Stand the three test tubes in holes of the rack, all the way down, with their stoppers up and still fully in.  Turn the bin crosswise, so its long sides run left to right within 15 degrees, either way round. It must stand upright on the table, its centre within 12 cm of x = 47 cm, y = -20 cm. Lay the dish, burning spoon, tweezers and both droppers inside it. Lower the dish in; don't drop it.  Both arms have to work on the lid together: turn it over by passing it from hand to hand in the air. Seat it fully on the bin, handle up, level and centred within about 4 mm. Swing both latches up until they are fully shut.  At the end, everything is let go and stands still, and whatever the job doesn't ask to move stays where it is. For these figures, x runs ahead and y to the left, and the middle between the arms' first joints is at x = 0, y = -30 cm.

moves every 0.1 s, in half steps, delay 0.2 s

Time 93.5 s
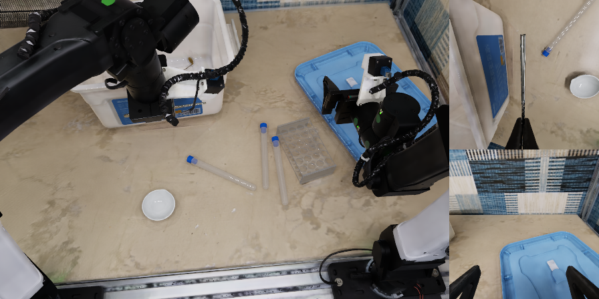C560 R559646380485510598599502514094 L467634349497597524517525405003

L472494558508484505498
L472492560508482505498
L470484578510478503498
L473494564508482505498
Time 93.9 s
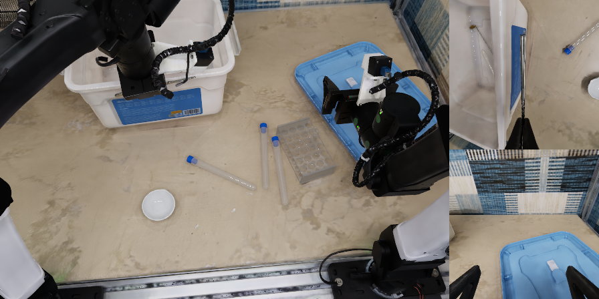C560 R559646380485510598599502514094 L463629358495596529525529408002

L469502564508480505498
L467506566508478505498
L464502584510474505498
L469506568508478505498
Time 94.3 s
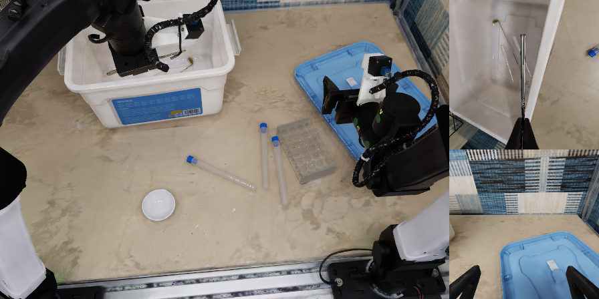C560 R559646380485510598599502514094 L459625367492594534532534412002

L469516568508476505498
L467524570508476505498
L464524588512472505498
L460548585510472505498
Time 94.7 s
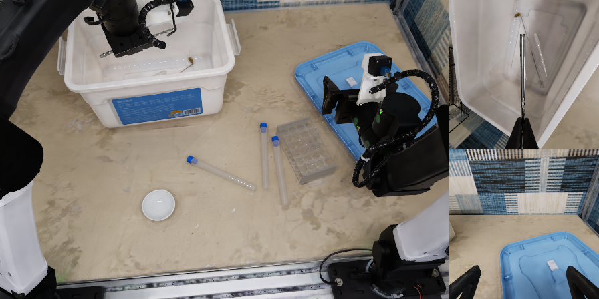C560 R559646380485510598599502514094 L454623378487592538540540417002

L462570578506476506498
L469582568504480504498
L480596561502486504498
L486610553500490504498
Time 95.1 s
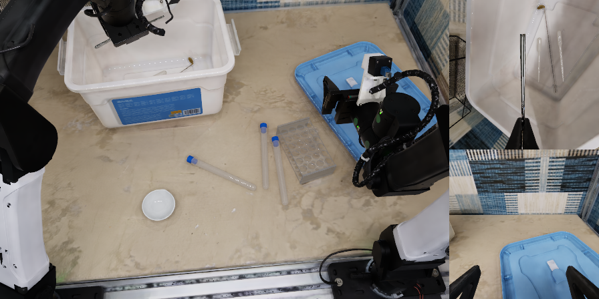C560 R559646380485510598599502514094 L448627388481590539548543423003

L491616547500492502498
L495586540502494500498
L493584542504494500498
L493588542504496500498
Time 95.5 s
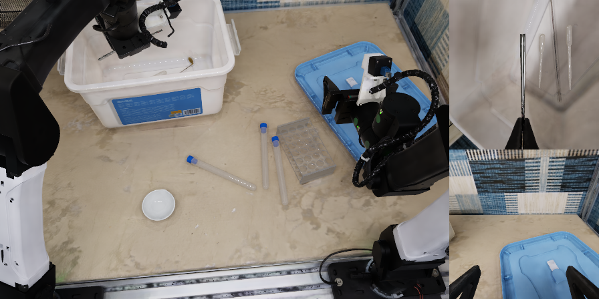C560 R559646380485510598599502514094 L445640392478591535550541424002

L491608539500496502498
L492594533
L492596533
L492590531500500502498
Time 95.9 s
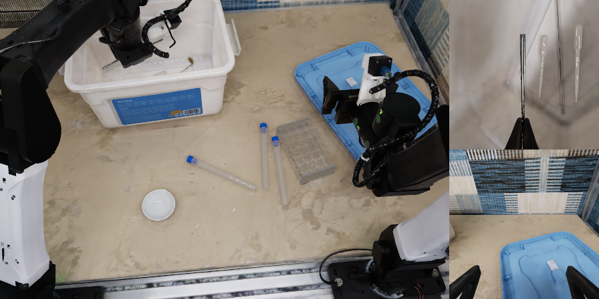C560 R559646380485510598599502514094 L444650396478591535551541424003

L492590530498500502498
L492590528
L495572520
L495564516
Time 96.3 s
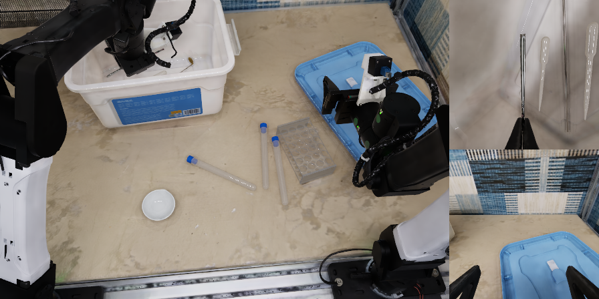C560 R559646380485510598599502514094 L443659399477591534551541424002

L497558516
L495562514
L495564512
L493564510
